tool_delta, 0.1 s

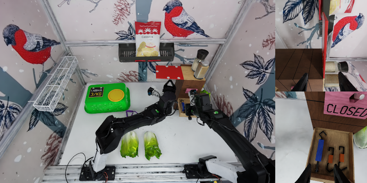R 319 683 460, -3 71 70, 100 -2 6, 40. L 184 552 531, 25 0 97, 0 -100 0, 51. Camera 884, -1 75 66, 100 1 0

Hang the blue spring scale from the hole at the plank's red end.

R490496500504495499501 L500500500500500500501
